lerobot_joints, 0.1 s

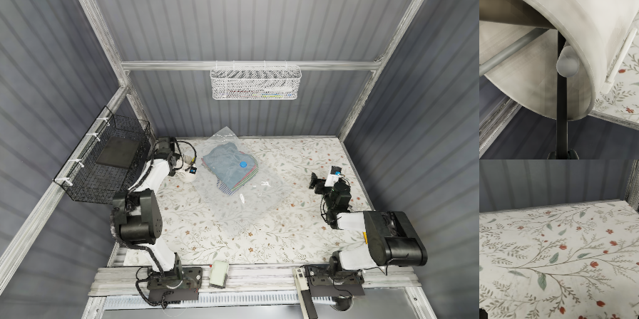R joints -3 83 17 53 5 3, 377 -337 129, 96 -13 -24, -14 -99 -3, 95. L joints 4 99 76 -30 -13 111, 450 376 147, 55 26 -79, -82 30 -48, 6. Camera -120 62 885, 63 -1 -78, -2 -100 0
{"right_j1.pos": -3.0, "right_j2.pos": 83.4, "right_j3.pos": 16.7, "right_j4.pos": 53.3, "right_j5.pos": 5.2, "right_j6.pos": 2.7, "right_grip.pos": 100, "left_j1.pos": 3.6, "left_j2.pos": 98.7, "left_j3.pos": 76.0, "left_j4.pos": -29.8, "left_j5.pos": -13.0, "left_j6.pos": 111.2, "left_grip.pos": 6}

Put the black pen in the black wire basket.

{"right_j1.pos": -3.0, "right_j2.pos": 83.4, "right_j3.pos": 16.7, "right_j4.pos": 53.3, "right_j5.pos": 5.2, "right_j6.pos": 2.7, "right_grip.pos": 100, "left_j1.pos": 4.9, "left_j2.pos": 96.4, "left_j3.pos": 83.0, "left_j4.pos": -40.6, "left_j5.pos": -14.3, "left_j6.pos": 112.5, "left_grip.pos": 0}
